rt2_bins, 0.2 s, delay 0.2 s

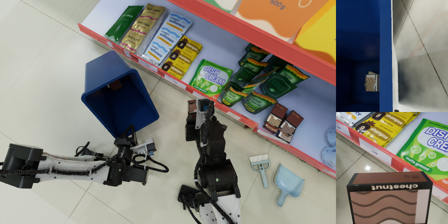R 288 -81 237, 71 36 -60, 43 -90 -3, 45. L 181 137 115, 94 17 -28, -24 -25 -94, 7. Camera 125 -35 861, 22 7 -97, 33 -95 0

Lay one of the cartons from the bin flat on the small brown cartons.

0 131 108 127 126 134 119 255 128 128 128 128 128 128 255
